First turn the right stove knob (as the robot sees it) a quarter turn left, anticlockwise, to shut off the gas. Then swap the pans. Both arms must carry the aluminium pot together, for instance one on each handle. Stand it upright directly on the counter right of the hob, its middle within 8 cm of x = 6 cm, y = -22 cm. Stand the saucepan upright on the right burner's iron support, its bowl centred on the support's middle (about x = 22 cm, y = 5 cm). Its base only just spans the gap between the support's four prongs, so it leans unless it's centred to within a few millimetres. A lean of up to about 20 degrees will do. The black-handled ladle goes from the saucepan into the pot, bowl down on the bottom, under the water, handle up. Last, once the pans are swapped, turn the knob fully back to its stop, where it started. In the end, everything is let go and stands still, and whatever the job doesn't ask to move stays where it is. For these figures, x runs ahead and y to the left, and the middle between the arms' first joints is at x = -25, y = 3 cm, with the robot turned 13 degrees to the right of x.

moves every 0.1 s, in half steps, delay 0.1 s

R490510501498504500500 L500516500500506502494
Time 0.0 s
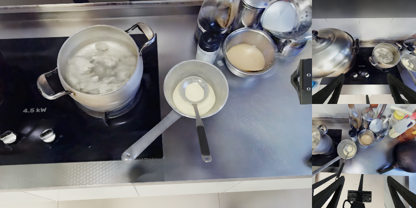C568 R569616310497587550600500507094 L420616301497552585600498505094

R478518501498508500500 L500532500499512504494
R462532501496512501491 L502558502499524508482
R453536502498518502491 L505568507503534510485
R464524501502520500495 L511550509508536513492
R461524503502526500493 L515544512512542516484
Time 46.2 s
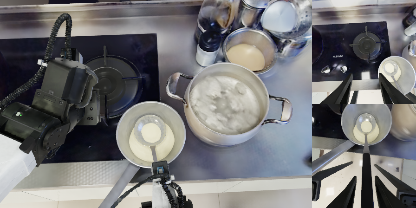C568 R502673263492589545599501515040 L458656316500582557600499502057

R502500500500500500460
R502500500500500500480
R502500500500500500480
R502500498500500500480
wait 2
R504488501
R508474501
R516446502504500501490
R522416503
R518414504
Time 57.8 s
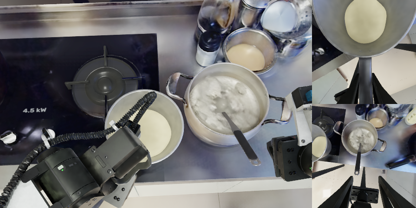C568 R560641288492588548599500515056 L478662275512597522590499456026

L500504500
L498504498
L498504498
L498504498
L498504498
L498504498
L495502507498494500490
L492502517498490500490
L485498536498480500490
L483494552498472500490
L481488572500464498490
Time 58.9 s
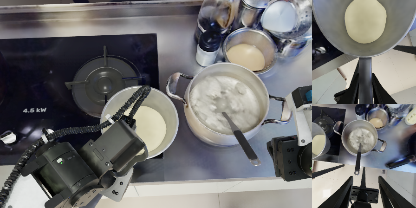C568 R560641288492588548599500515056 L475664279508597521593500463026

L481482584502458496490
L487480569505466495490
L487486571504466497490
L484492575504466497490
L482496578502466496490
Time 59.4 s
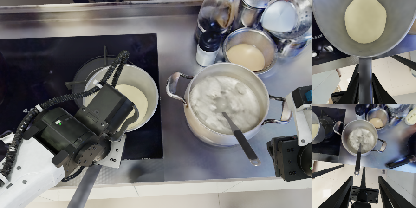C568 R560641288492588548599500515056 L471663293503597523599500485026

L479504582504468497490
L481510582504470497490
L483512583504474497490
L492506563504480497490
L496510550506486497490
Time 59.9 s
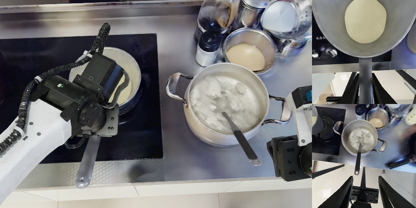C568 R560641288492588548599500515056 L466668307499598522600500503026

L499512536506490497490
L500518534504490497490
L496522532502490498490
L497518524502490498490
L498516514502492498490
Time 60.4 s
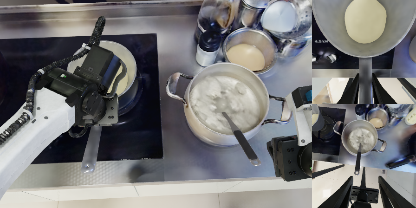C568 R560641288492588548599500515056 L465672313499597524600500507026

L501514510502494498490
L499520506
L496526501
L494532497496494501490
L493528495496494501490
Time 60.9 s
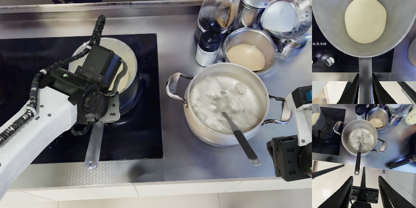C568 R560641288492588548599500515056 L466674315500597526600498507026

L495522495496494501490
L495514495
L495512495
L495512495
L495512495
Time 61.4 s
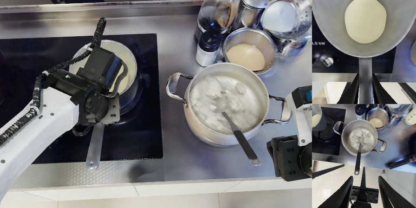C568 R560641288492588548599500515056 L466675315500597526600498508026

L495510495
L495508495
L497504496
L497504496
L497504496
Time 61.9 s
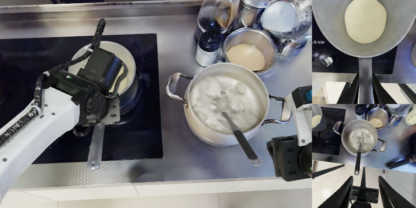C568 R560641288492588548599500515056 L466676315499597525599498510026

L497502496
L497502496
L497502496
L497502496
L497502496
L497502496
L497502496
L497502496
L499502496
L499502496
L499502496
L499502496
L499502496
L499502496
L499502496
L499502496498502500535
L499502496498502500535
L499502494498502500529
L507502491
L509502491
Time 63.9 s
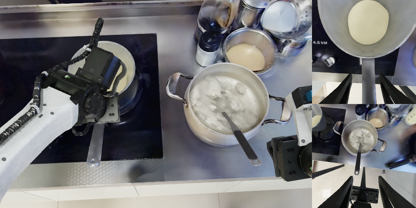C568 R560641288492588548599500515056 L464676315497596526599500511059

L509502491
L507504491
L507504491
L507502493
L505484491
L506468487
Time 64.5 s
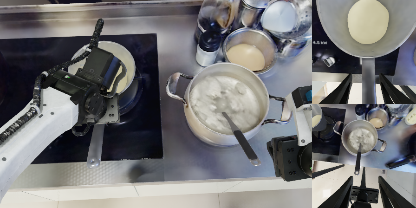C568 R560641288492588548599500515056 L465676315497597526599500510059

L505430480500498498500
L505392478
L491382489506488501493
L472396498505480505493
L441438502500468514485
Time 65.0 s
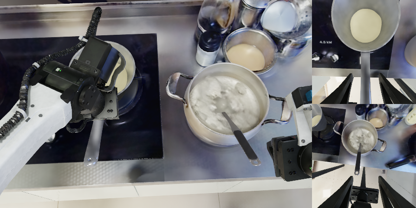C568 R560641288492588548599500515056 L466662314499596527599498511053

L418464508499458522488
L404496506501454526487
L405524504503454527493
L413542499501458524500
L418560491501462524500
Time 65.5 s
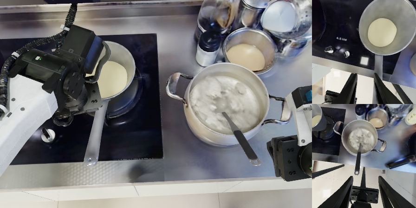C568 R560641288492588548599500515056 L452662313483596523594509532036

L426560496505466521500
L430564499510468519500
L447542507512474516500
L450540510512476516500
L452542510514476516500
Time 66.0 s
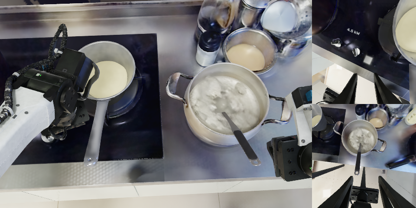C568 R560641288492588548599500515056 L442674309472594518588518545036

L447552501510476515500
L448548499508476515500
L461530509508482513500
L468524512509484511500
L471524508507486511500
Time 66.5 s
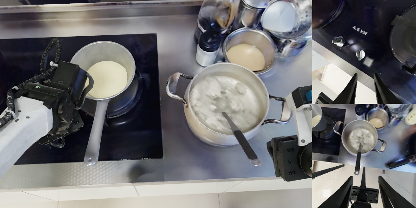C568 R560641288492588548599500515056 L436682307467593517583520552036

L467528502504486513500
L468528500502486512500
L470524500502488512500
L471520502505488511500
L472518500503488510500
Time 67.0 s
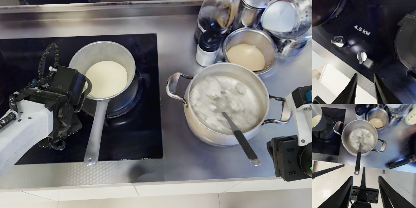C568 R560641288492588548599500515056 L434686307464592517580521556036

L472518500502488512500
L474516501502490512500
L476514501503490510500
L480508501501492510500
L479506503501492510500
